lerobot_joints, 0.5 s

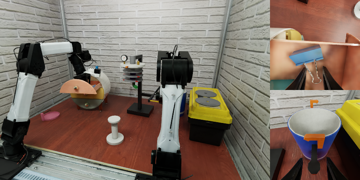R joints 5 97 47 25 16 8, 473 -310 126, 88 -20 -42, -22 -98 0, 45. L joints -9 115 118 -86 16 68, 392 193 193, 6 -29 -95, -98 -21 0, 32. Camera -350 -300 462, 92 24 -32, 25 -97 0
{"right_j1.pos": 5.0, "right_j2.pos": 97.4, "right_j3.pos": 47.1, "right_j4.pos": 24.9, "right_j5.pos": 16.2, "right_j6.pos": 7.7, "right_grip.pos": 49, "left_j1.pos": -9.0, "left_j2.pos": 114.9, "left_j3.pos": 117.6, "left_j4.pos": -85.7, "left_j5.pos": 16.0, "left_j6.pos": 67.6, "left_grip.pos": 35}

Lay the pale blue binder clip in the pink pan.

{"right_j1.pos": 5.0, "right_j2.pos": 97.4, "right_j3.pos": 47.1, "right_j4.pos": 24.9, "right_j5.pos": 16.2, "right_j6.pos": 7.7, "right_grip.pos": 49, "left_j1.pos": -9.2, "left_j2.pos": 114.9, "left_j3.pos": 117.5, "left_j4.pos": -85.5, "left_j5.pos": 16.0, "left_j6.pos": 67.4, "left_grip.pos": 0}
